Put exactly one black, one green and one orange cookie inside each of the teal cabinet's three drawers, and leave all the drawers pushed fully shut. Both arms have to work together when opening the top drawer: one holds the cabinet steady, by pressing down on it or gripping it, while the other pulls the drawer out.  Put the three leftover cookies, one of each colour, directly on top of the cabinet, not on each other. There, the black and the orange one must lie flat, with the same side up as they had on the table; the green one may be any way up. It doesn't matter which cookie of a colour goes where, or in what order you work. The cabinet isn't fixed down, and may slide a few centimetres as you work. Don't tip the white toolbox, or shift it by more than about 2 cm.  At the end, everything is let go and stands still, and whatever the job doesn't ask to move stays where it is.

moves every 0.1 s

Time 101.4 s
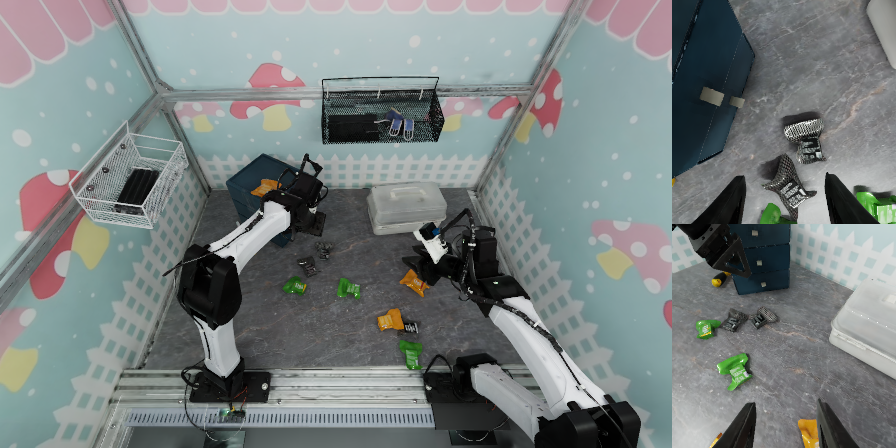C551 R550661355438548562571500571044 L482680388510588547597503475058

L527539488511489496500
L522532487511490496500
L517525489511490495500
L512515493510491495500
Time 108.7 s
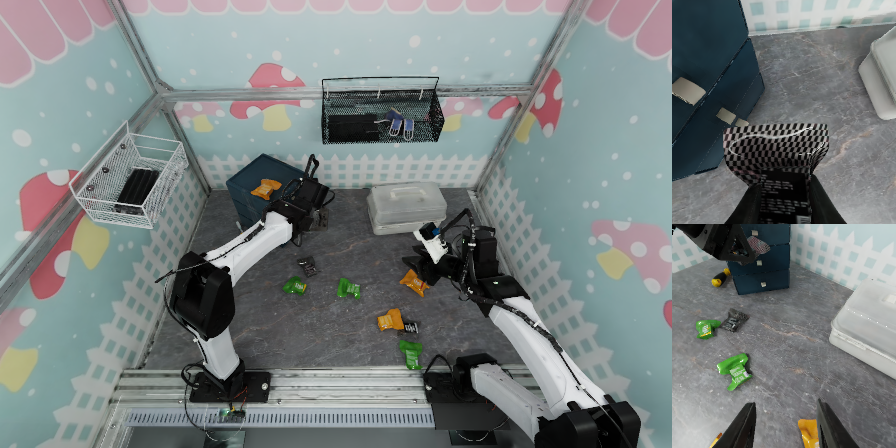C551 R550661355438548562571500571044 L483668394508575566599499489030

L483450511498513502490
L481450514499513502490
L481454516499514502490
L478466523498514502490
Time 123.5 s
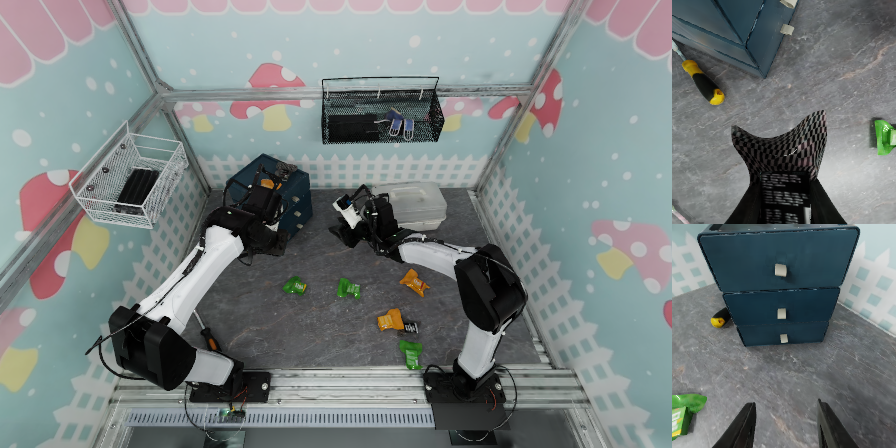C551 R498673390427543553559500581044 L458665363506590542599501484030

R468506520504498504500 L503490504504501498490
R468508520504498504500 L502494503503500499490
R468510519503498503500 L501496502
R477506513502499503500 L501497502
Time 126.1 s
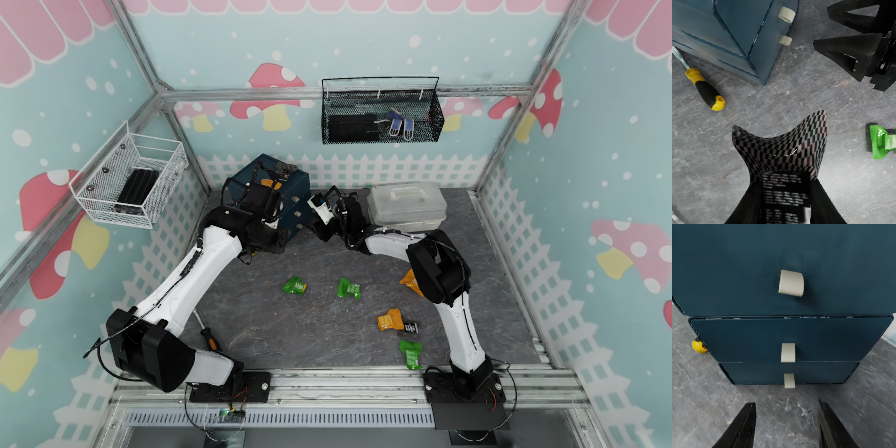C551 R478683403422537551555500584044 L458663364507589545599501484030

hold
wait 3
R493503506
R485506512500499500500
R480508515
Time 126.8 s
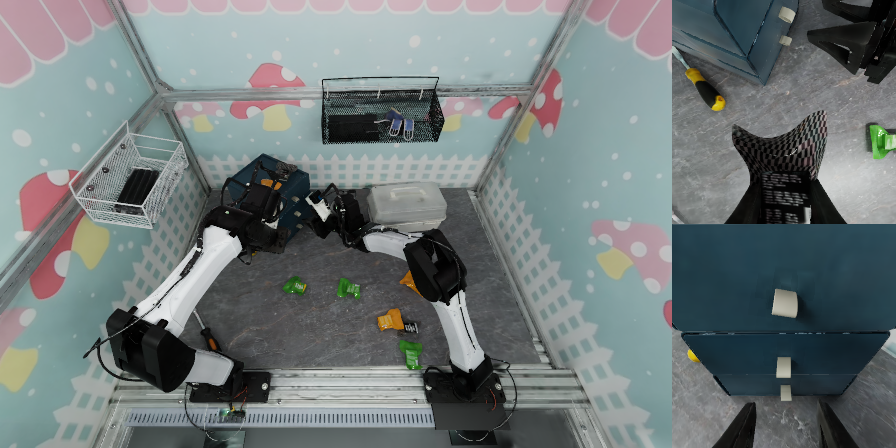C551 R476681406421534552555498584044 L458663364507589545599501484030

R480514512
R482515507496499498500
R484513506496500498500
R485510506496500497500
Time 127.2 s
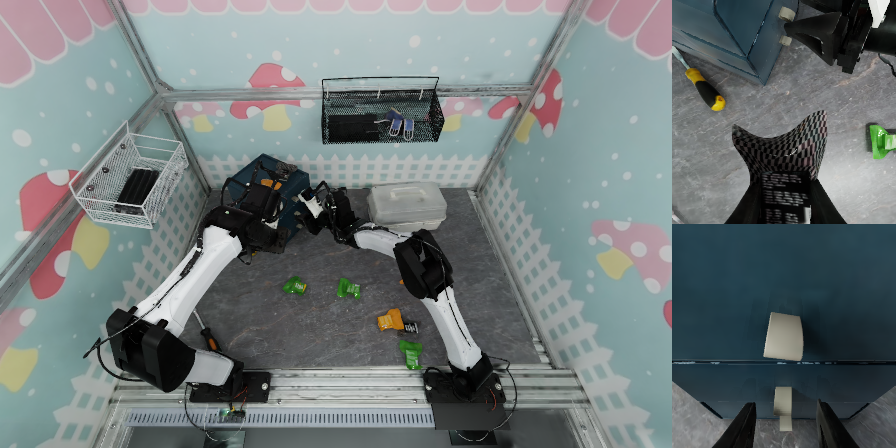C551 R469683410421533551554499584044 L458663364507589545599501484030

R486510506497500497500
R491510503497500497500
R497513499496500497500
R501514497496500497500
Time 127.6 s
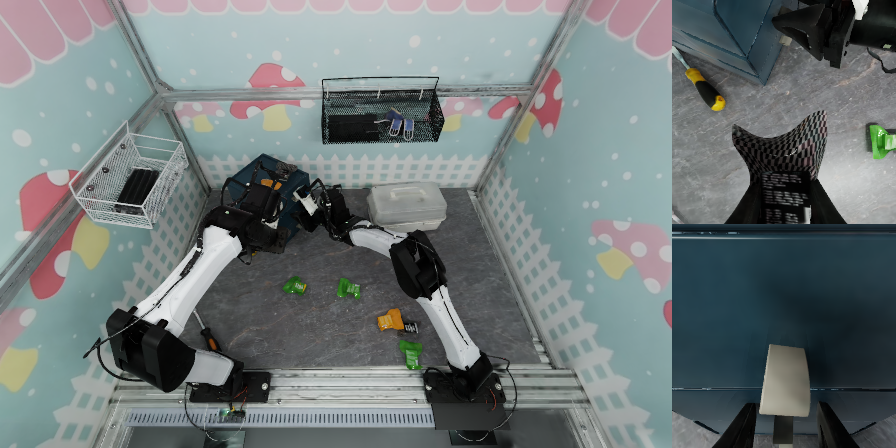C551 R466682412421533551554498584044 L458663364507589545599501484030

R501512497496500497500
R501511497497500497460
R501511497497500497460
R500509498498500498477
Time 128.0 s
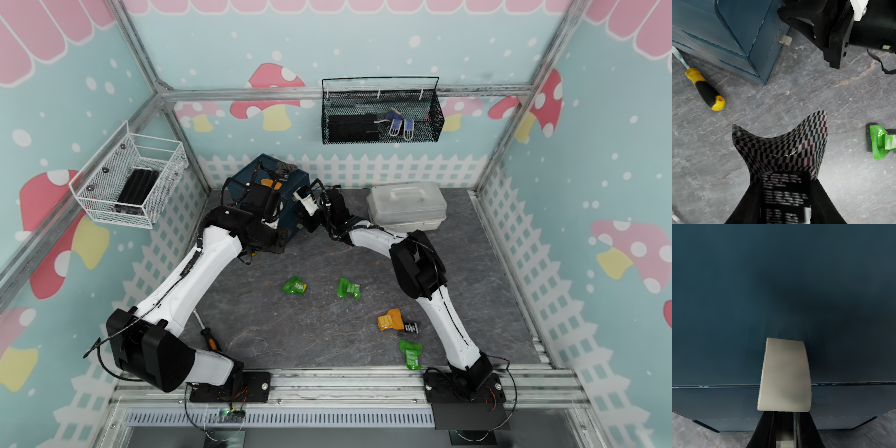C551 R466683412422534552555499584014 L458663364507589545599501484030

R500508498498499498488
R500508498498499498488
R500508497498499498488
R500508497
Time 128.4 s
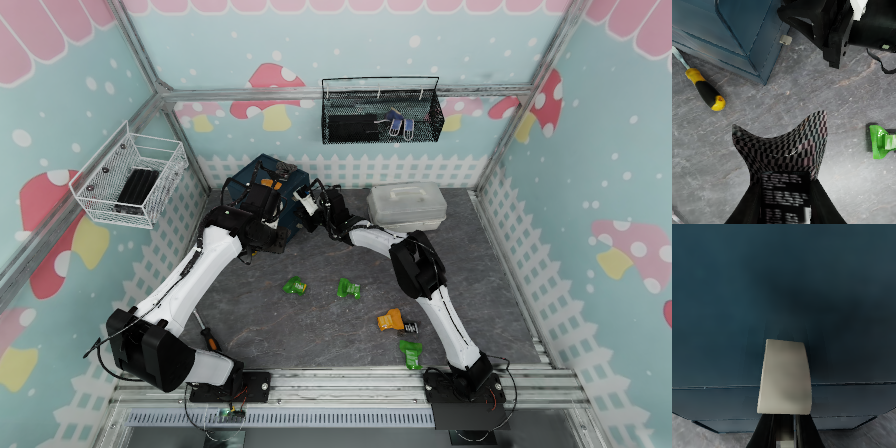C551 R466683413422534552555499583014 L458663364507589545599501484030

R500508497
R507508493
R514508489
R526508481
R536508474498499498490
R532507476498498498490
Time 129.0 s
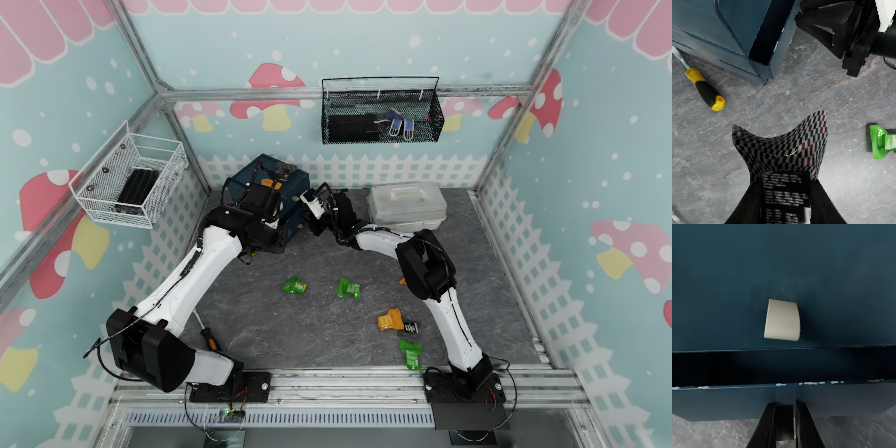C551 R473683408422534553556499583013 L458663364507589545599501484030

R533507476498498498490
R535506475498498498490
R534507474498497498490
R536506473498497498490
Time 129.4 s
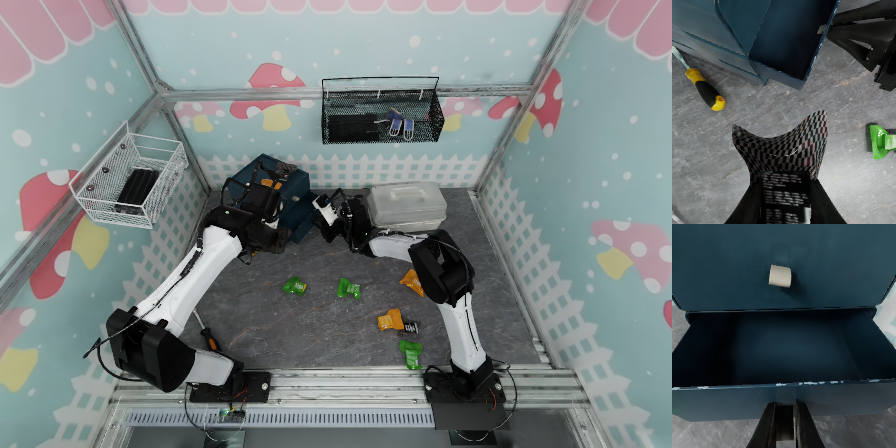C551 R483683402422534553556499583013 L458663364507589545599501484030

R537506472498497498490
R535506473498497498490
R533505474498497498490
R532505475498497498490
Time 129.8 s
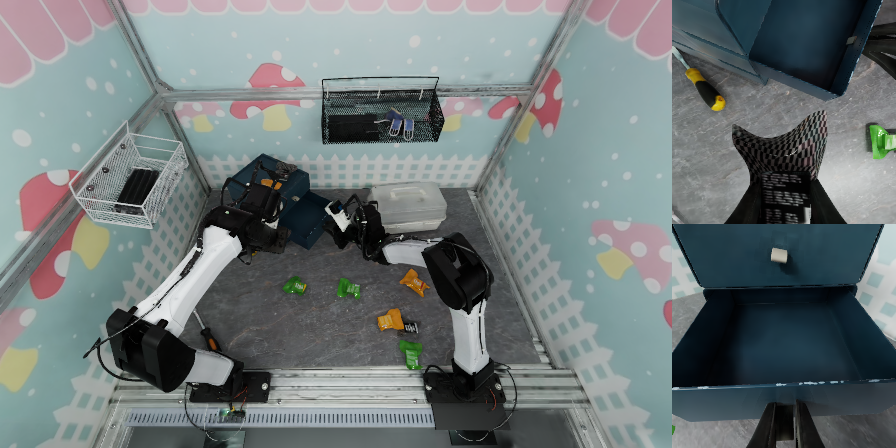C551 R492683396422534553556499583013 L458663364507589545599501484030

R530505476498497498490
R527505477498497498490
R518505483498498498490
R512505487498498499490
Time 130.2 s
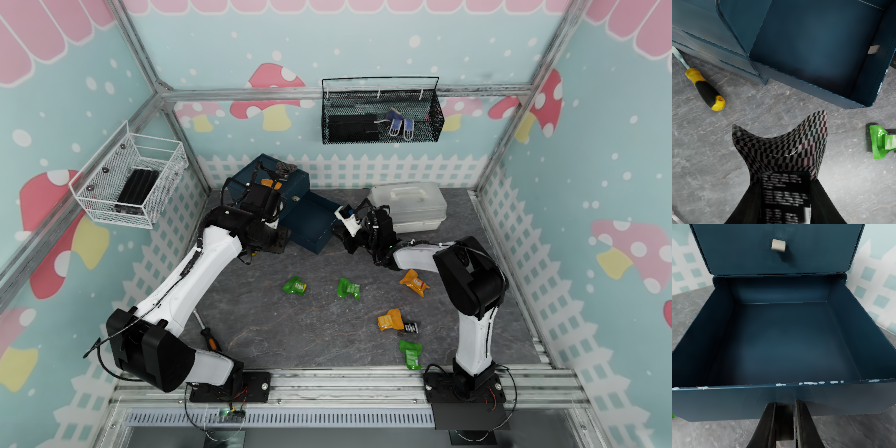C551 R499683392422534553556499583013 L458663364507589545599501484030

R507505490498498499490
R506504490498498499490
R506504491498498498534
R506504491498498498534
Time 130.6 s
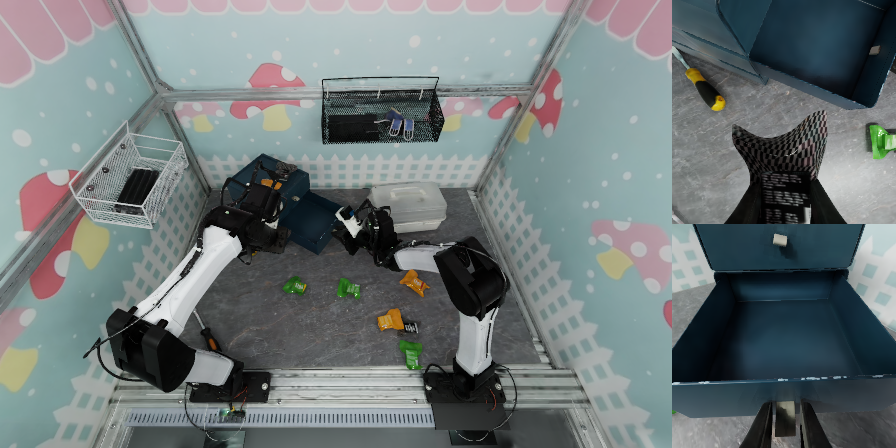C551 R500686390422537551555501583033 L458663364507589545599501484030

R504502493499498499526
R501486502504500503500
R499477507507501504500
R499477508507501504500
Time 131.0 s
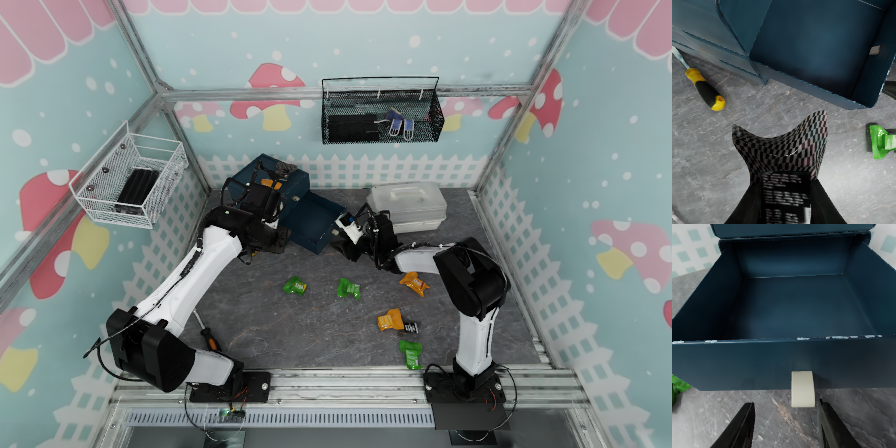C551 R500689388422541548553503585046 L458663364507589545599501484030

R511478499506501503511
R524484490504501502511
R534491483502501501506
R543485478497501495500
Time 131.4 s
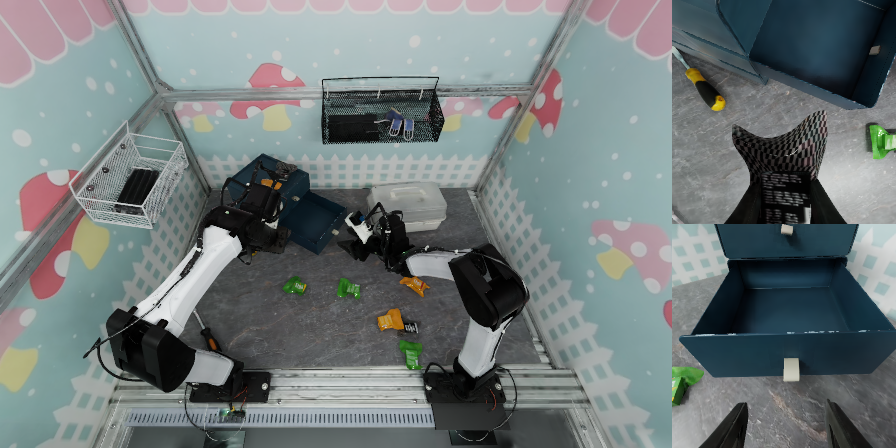C551 R508683384422538551555500584056 L458663364507589545599501484030

R548477476494500490500
R548479475491500487500
R546494473488499485500
R542513473484499483500
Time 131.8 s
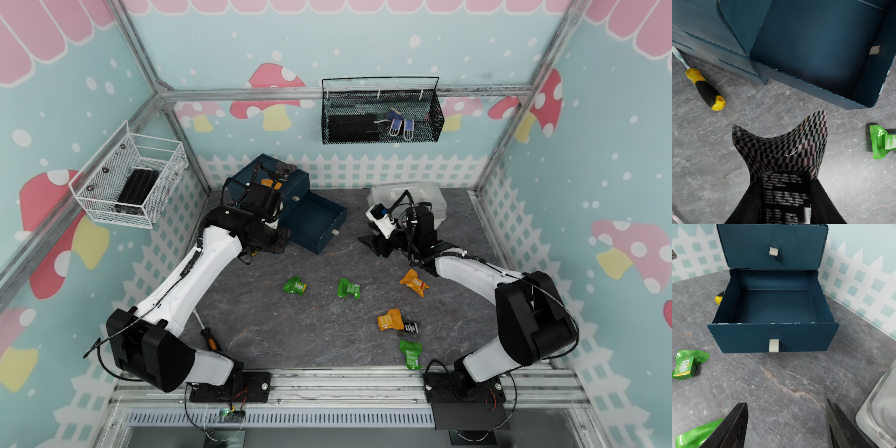C551 R524671379427544553557495582056 L458663364507589545599501484030

R530523478484499486500
R530524477485499487500
R533522477487499487500
R538521476487499487500
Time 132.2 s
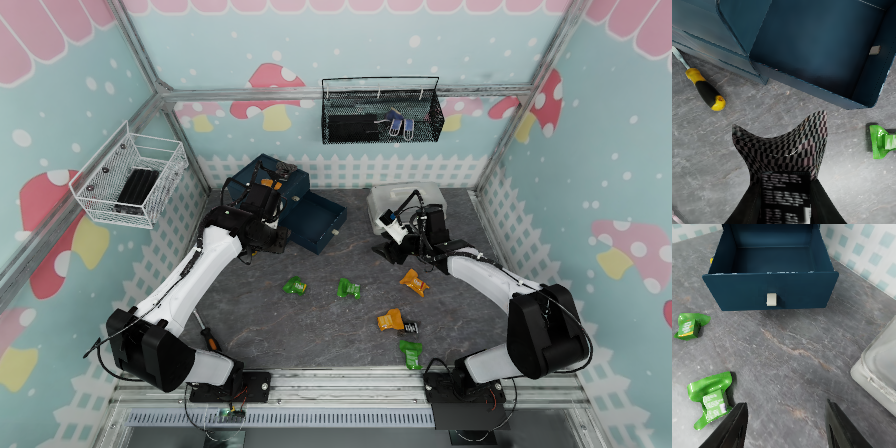C551 R534675374434558548557497582056 L458663364507589545599501484030

R531517480489499489500
R530520479489498490500
R531522478488498489500
R535524476488498488500
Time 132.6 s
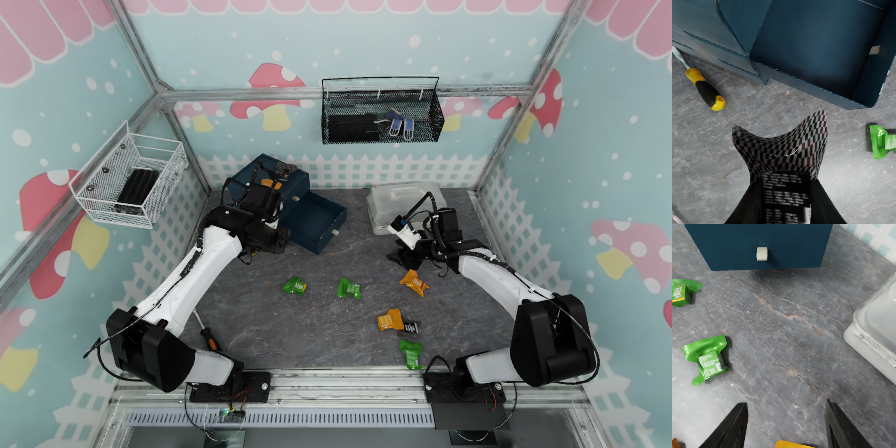C551 R545680369441568544557498582056 L458663364507589545599501484030

R529520479490499490500
R528522478490498490500
R532526477489499489500
R535530475488499489500
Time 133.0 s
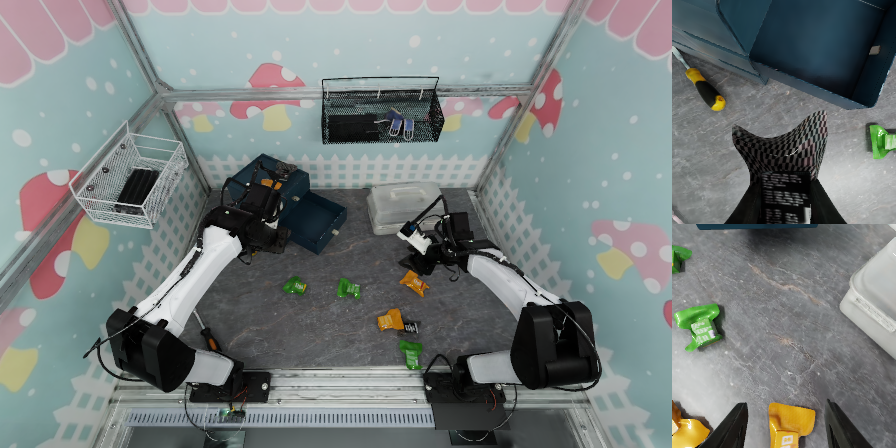C551 R554683366447574540557497582056 L458663364507589545599501484030

R531529476488500490500
R525526476488499491500
R521523478489499492500
R519521479490499493500
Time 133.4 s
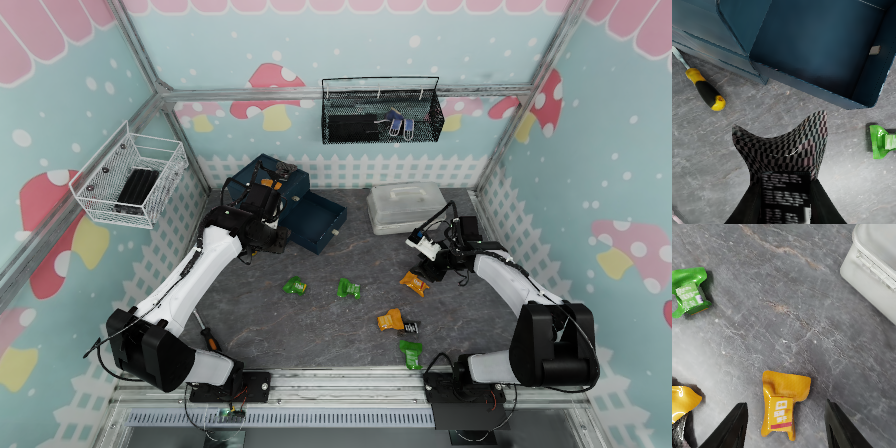C551 R562688362453580536558497582056 L458663364507589545599501484030

R518520481490499493500
R515519482491499494500
R512517483491499495500
R510516484491500496500
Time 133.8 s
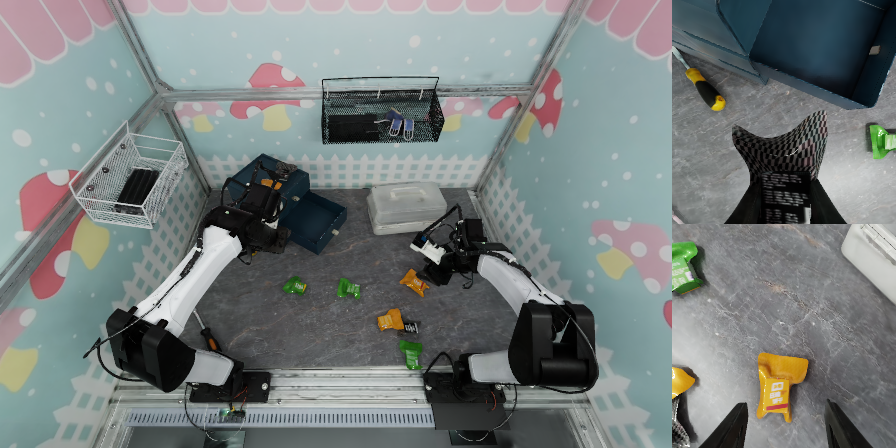C551 R566690360456583535557496582056 L458663364507589545599501484030

R509516484491500496500
R509516484491500497500
R510516484491500497500
R507514485491500498500
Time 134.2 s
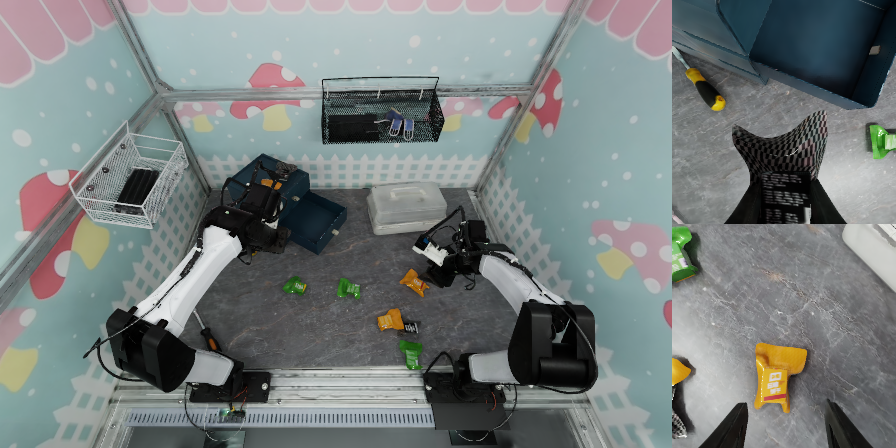C551 R569691359458584534557495582056 L458663364507589545599501484030

R504513486491500498500
R502513487492500499500
R501512488492500499500
R501512488492500499500
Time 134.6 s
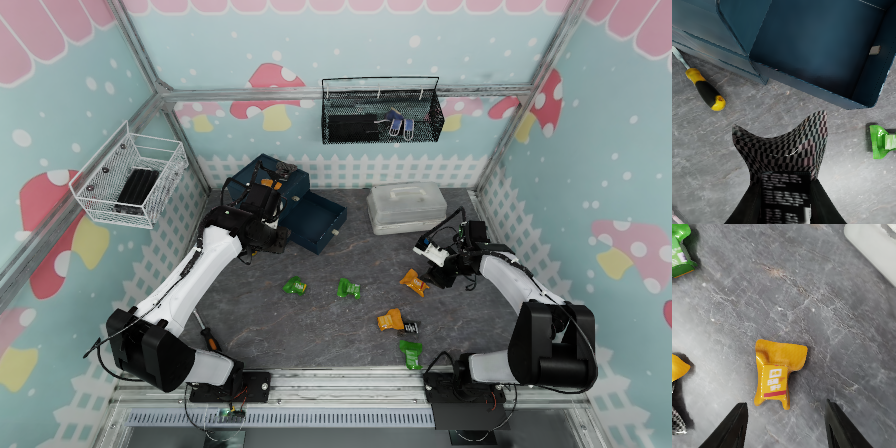C551 R569692359459585533557495582056 L458663364507589545599501484030

R501511488492501499500
R501511490493501499500
R501509492494501500500
R500506495496501500500
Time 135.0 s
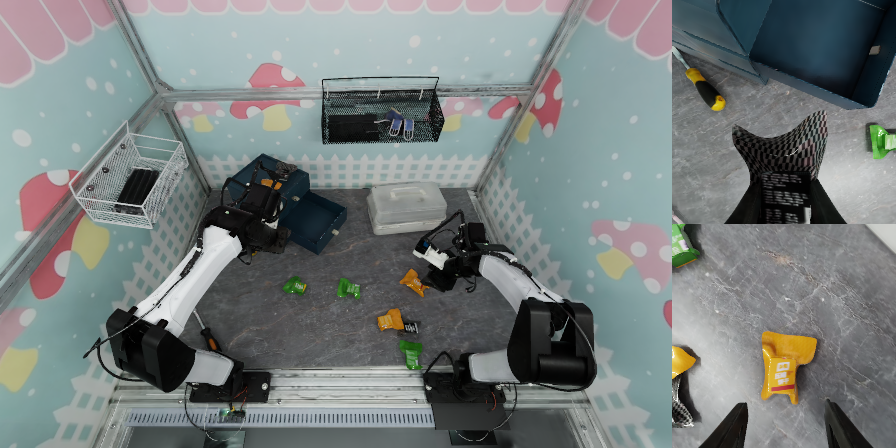C551 R570694356460587528557499582056 L458663364507589545599501484030

R500502498
hold
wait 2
R497511502 L505495508500503500490
R494522503500502500500 L510489517500505500490
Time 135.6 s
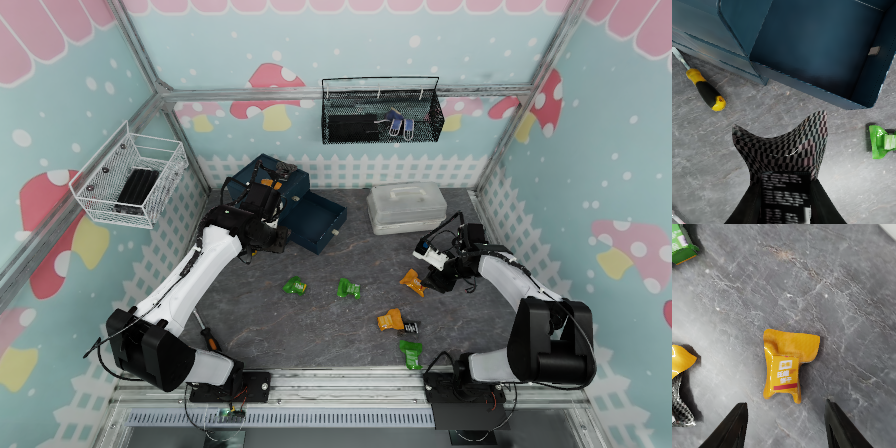C551 R570696355460588527558501582056 L459661364507589546599501483030

R492531504500503500500 L515485524499507500490
R490531507502503500500 L517487525498508500490
R492524512505502500500 L518493524496509500490
R493520515506502500500 L519497525496510501490
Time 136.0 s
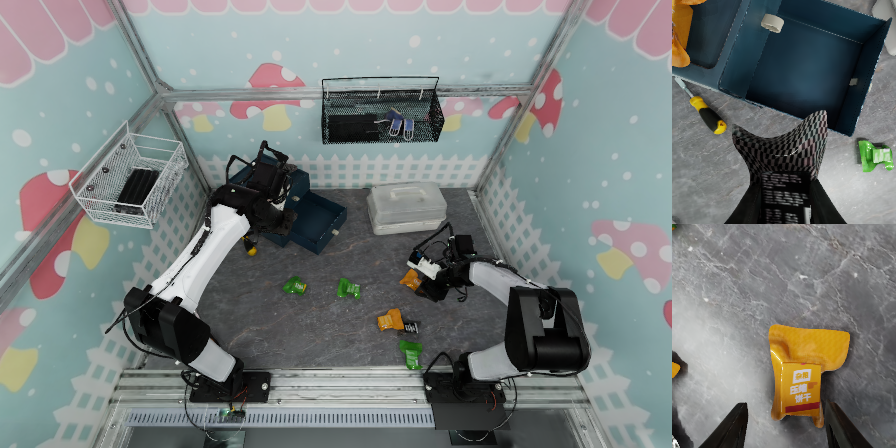C551 R567707354461589524560504580056 L463655374509588547598501478030

R494517517506501500500 L521500526496511501490
R493517516506500500500 L521502527496512501490
R495510513505500500500 L521507526496512501490
R496504511505500500500 L521512526496512500490
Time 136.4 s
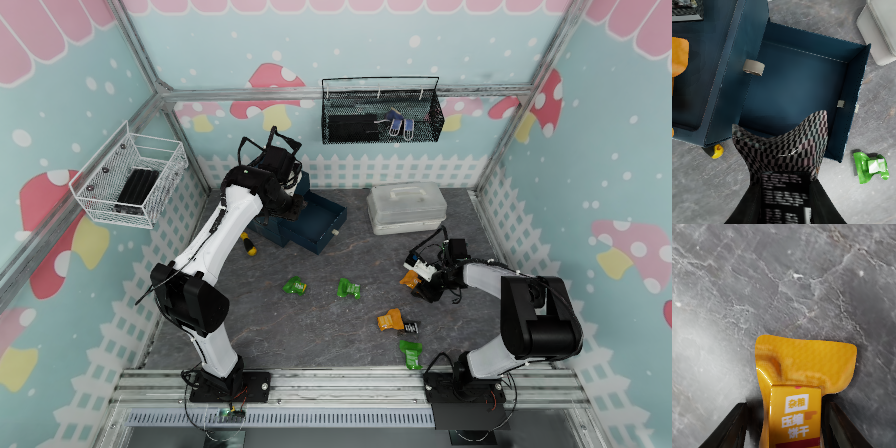C551 R566713356461588527560503580056 L469653385513588545595502470030

R497499508504500500500 L521517526495512500490
R497500505 L522519527495512500490
R497500504502499500494 L522522526496511500490
R497500504502499500494 L521525524496511500490
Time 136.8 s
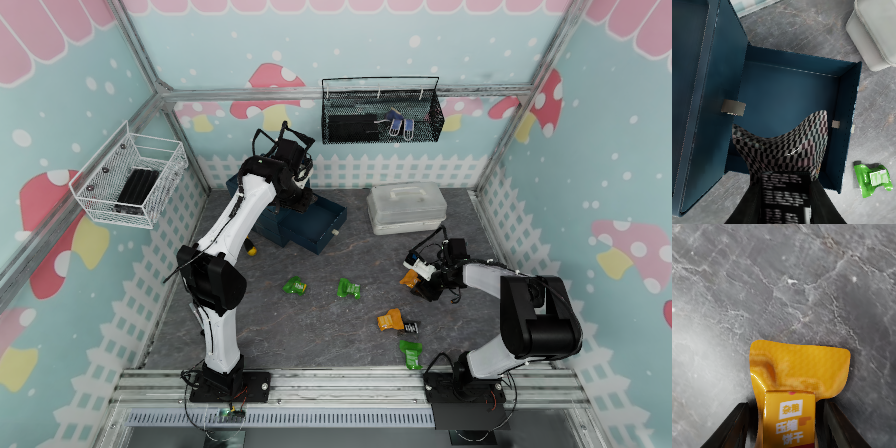C551 R566713357461588528561501580053 L475657394516589542592502462030

R498499503501499500488 L520528523496511500490
R499499502501500500492 L520528525497511500490
R499499501501500500460 L519528523497510500490
R499499501501500500460 L517529519497509500490
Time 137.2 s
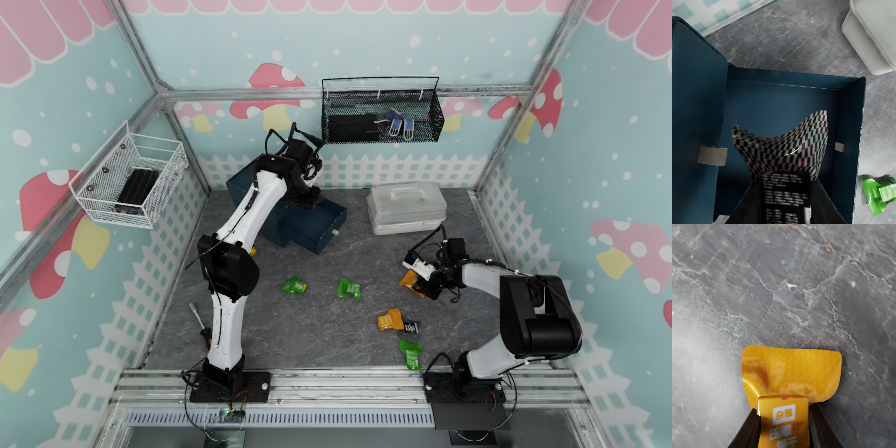C551 R565713358461587529560500580030 L480664402518590540589502455030

R500499500500500500471 L515529517498508500490
R500500500500500500471 L515529516498508499490
R503486498500500500471 L514533515499506499490
R505473496 L513536514500505498490
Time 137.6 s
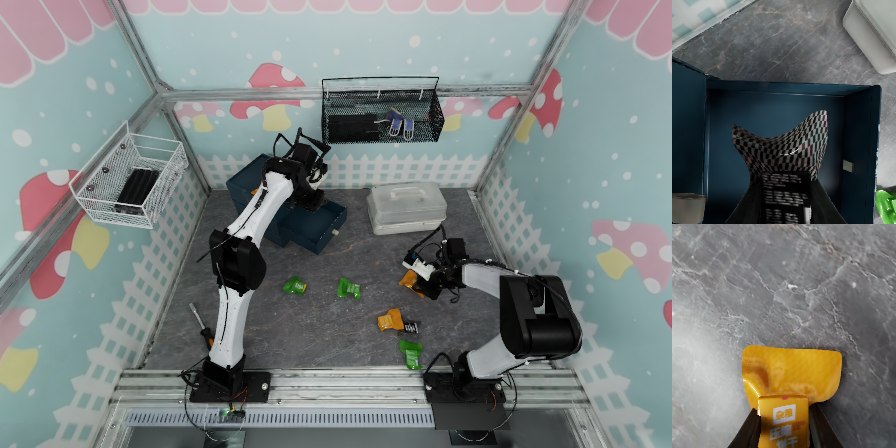C551 R565712357461588528560501580030 L482672406519591538587502451030

R508459495 L511540510500504498490
R509448497 L510543508499504498490
R508461498 L510529507501503498490
R504479494 L510524508502503497490
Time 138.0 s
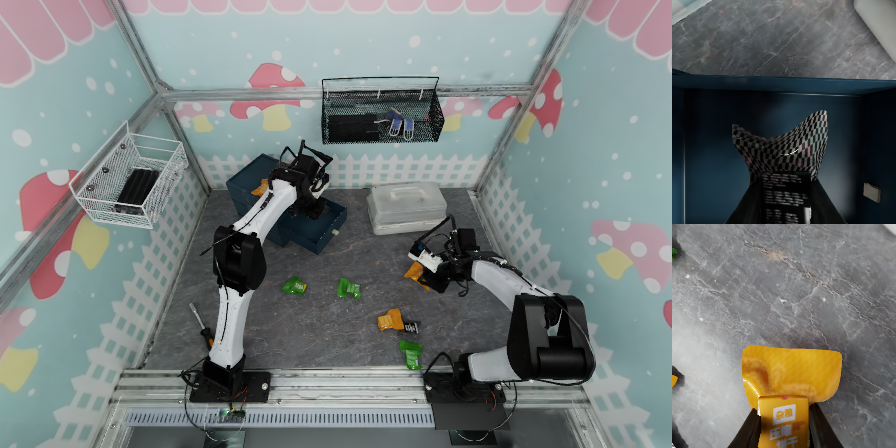C551 R567700358462587531561498579030 L483682407519591536587502450030

R501494492497498501490 L510526508502503497490
R500496494 L509530506501503498490
R501495498 L509530505500503498490
R501494500 L509522504501503498490
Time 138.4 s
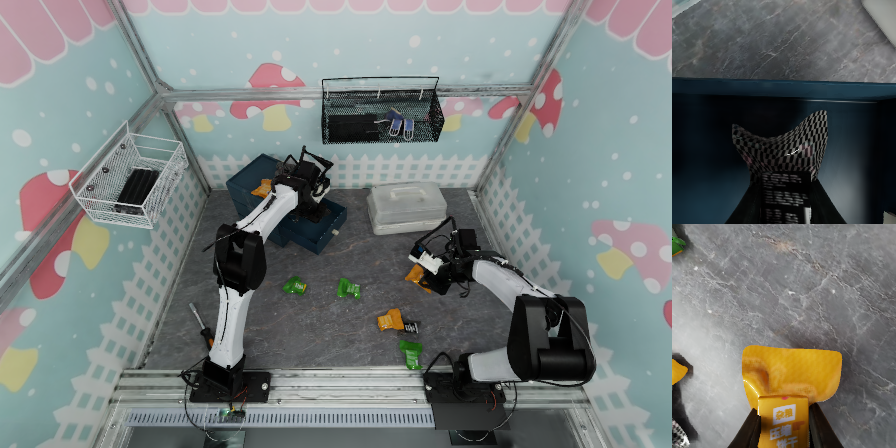C551 R568700355462588528560501580030 L483688409519591537586502450030

R500494501 L508516503500503498490
R499493502 L507514501499503499490
R498494503 L507513500499503499490
R499496502 L507513499498503499515
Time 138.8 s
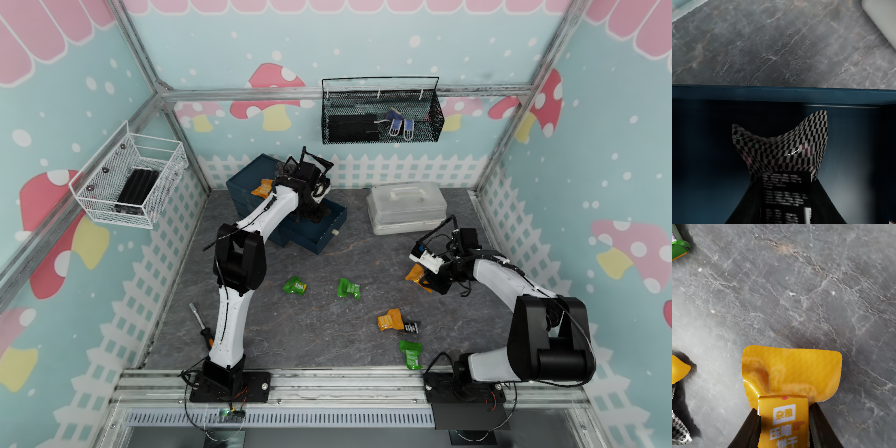C551 R568699356461588528560501580030 L484689410520590538586502450030

R500497502 L507513499498503499515
L505513498498502499514
L503511498
L501507498
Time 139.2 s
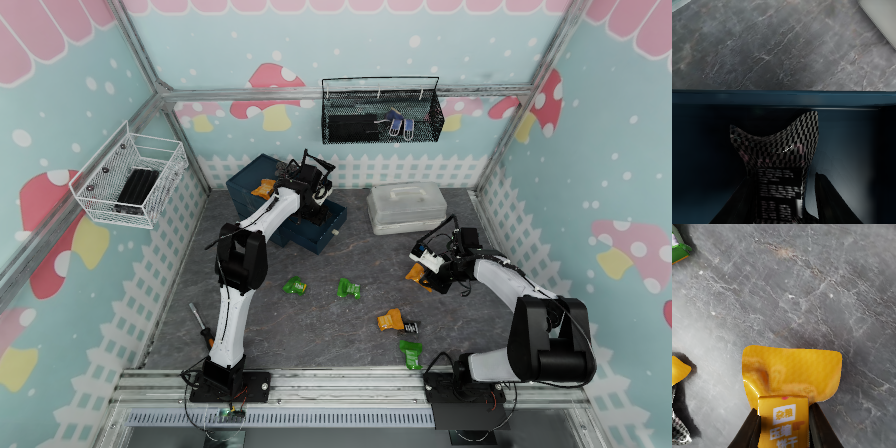C551 R568699356460587528560501580030 L485691410522590537585501448043

L500503499
L499486498
L497471496
L496459494
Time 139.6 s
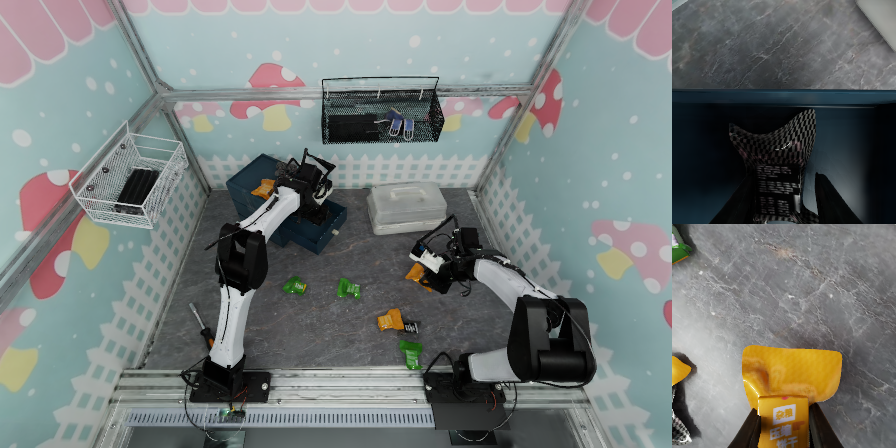C551 R568699356460587529560501580030 L485689409522590537585500448043

L497462495
L495468492
L494474490497500501500
L494473491
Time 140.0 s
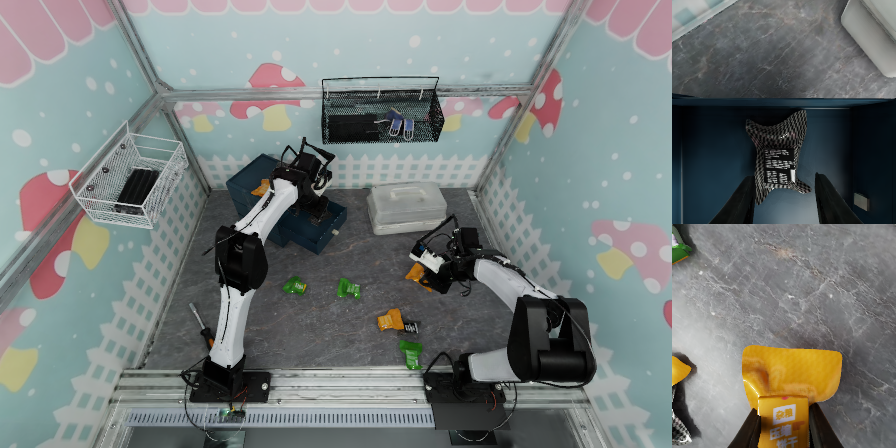C551 R568699356460587529560501580030 L486679409523590538585501447043

L495476493
L494484492497499501500
L494490492497499502500
L494492493497499502500
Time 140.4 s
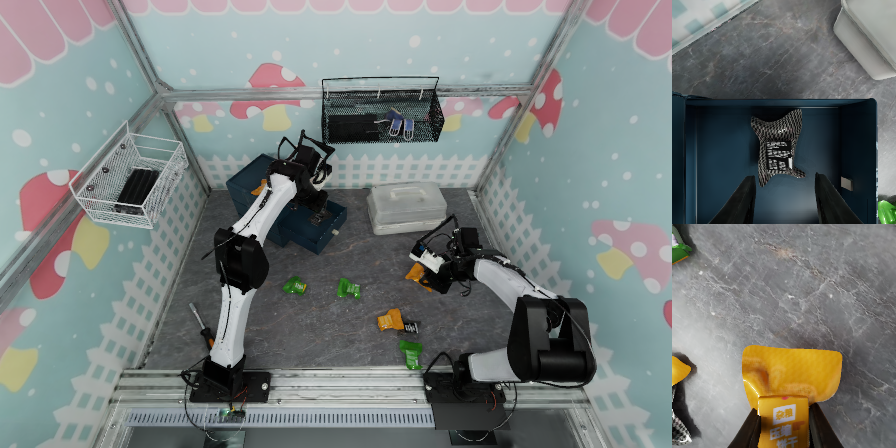C551 R568699356460587529560501580030 L485674408523590537585500447043

L495490494
L494487496
L494487496
L495490496
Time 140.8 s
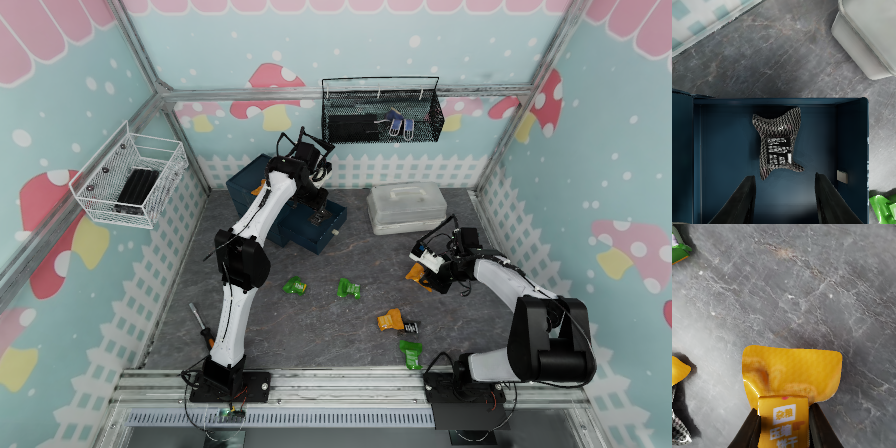C551 R568699356460587529560501580030 L485671408523590537585500447043

L495495496
L495498496
L495498497
L495497498
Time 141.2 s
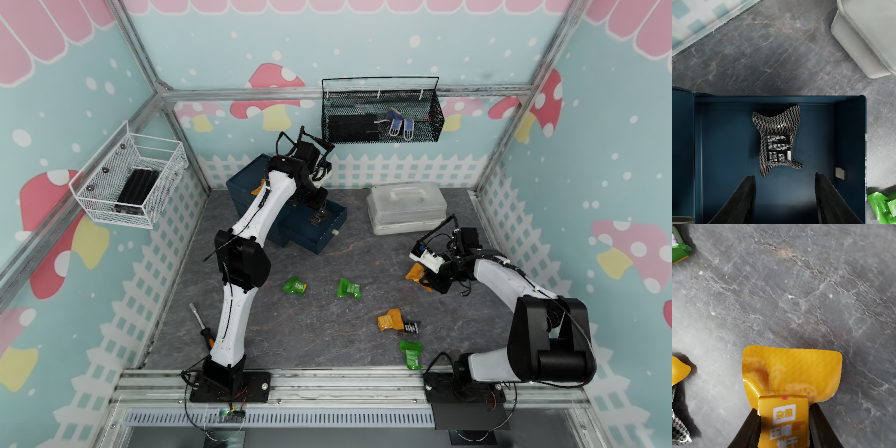C551 R568699356460587529560501580030 L485671407523590537585500447043

L495497498
L496497499
L497497500
L498498500
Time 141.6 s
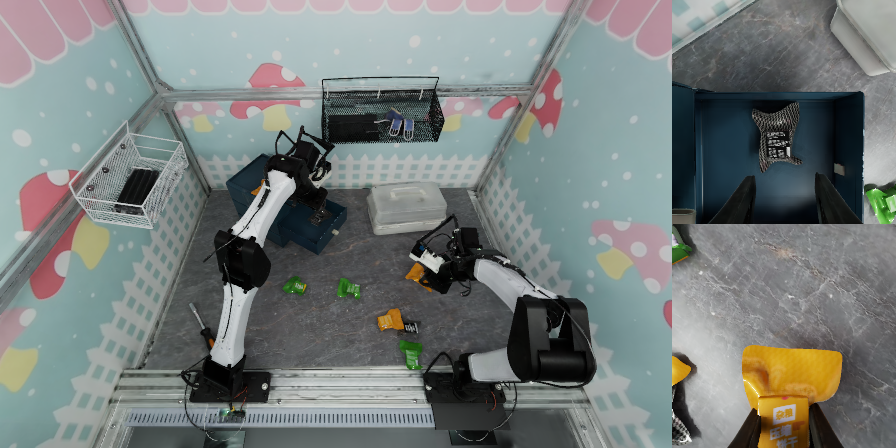C551 R568699356460587529560501580030 L485670407522591536585500447043

hold
hold
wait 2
R488492505 L495492491500503500500
R476484511501500501490 L490486482500506500500
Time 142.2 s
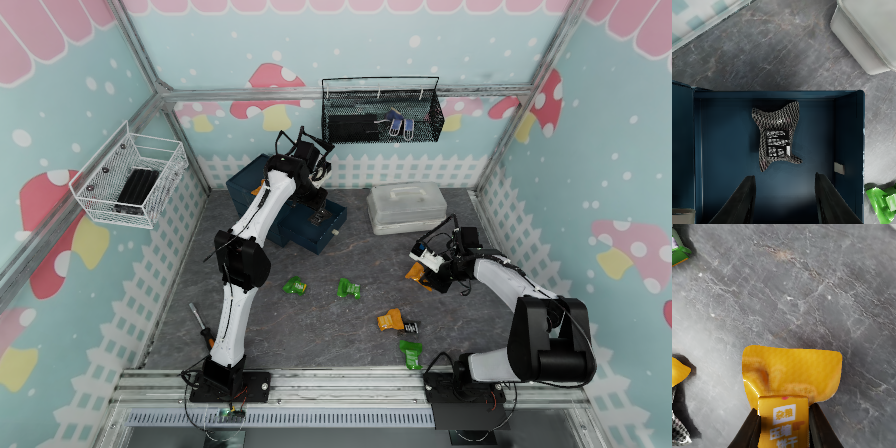C551 R566697357460587529559500580030 L484671406522591534584500446043

R468478515501500502490 L486480473500509500500
R465478514500500502490 L485471473503509498500
R467482512498502502490 L487466476505508497500
R467485511497502501490 L490470479505508496500
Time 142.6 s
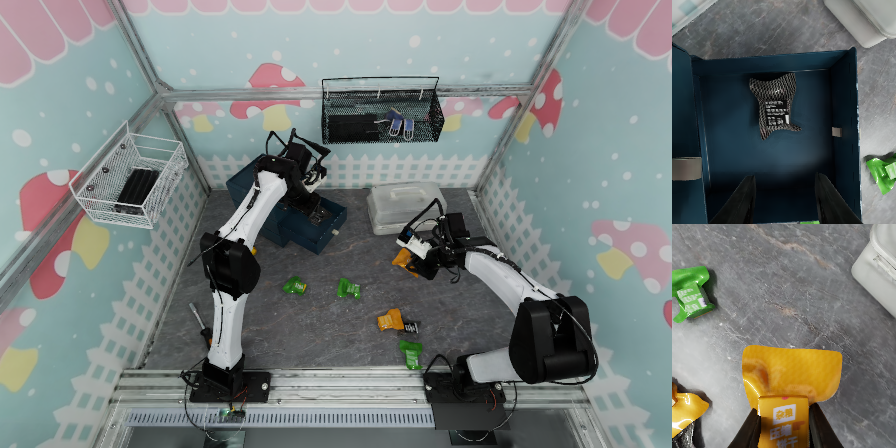C551 R555687363456584533557497582030 L479667398522592532581501441043

R478495506495503500490 L496479487504507497500
R478495507496503500490 L496484487502507497505
R476493509496502500490 L495485485502507497505
R468488513497501501490 L492483480502507497500
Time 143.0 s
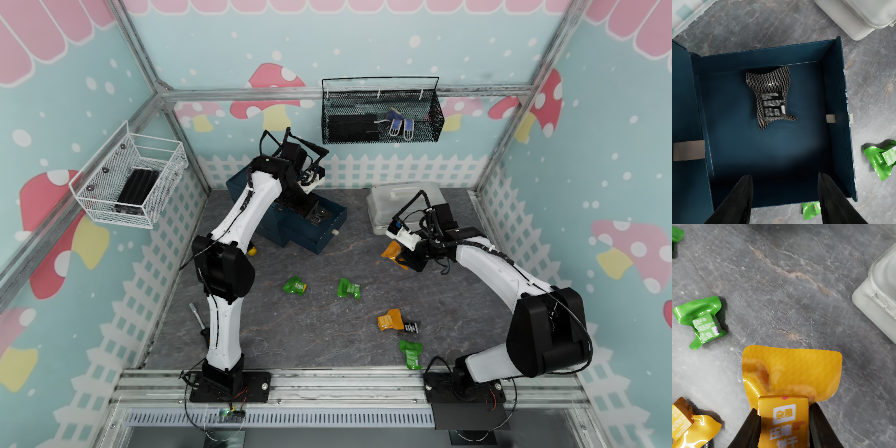C551 R546682367455583533557498582030 L478665395524592531577500437048

R477492510497501500490 L493481482502506497500
R478493509497502500490 L493479483503506497500
R476493509496502500490 L493482481503507497500
R468489512497501500490 L491485476501507498500
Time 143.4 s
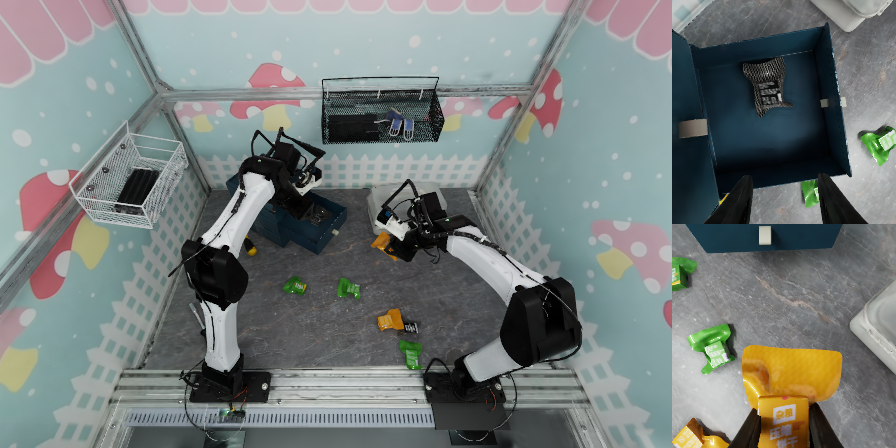C551 R538675371452581534556498583030 L475662391526592530574501433048

R476494509 L493486481501506497500
R477494509498502500490 L494485482502506497500
R475494510497502499490 L493487479502507497500
R467489514498501500490 L492487475501508498500
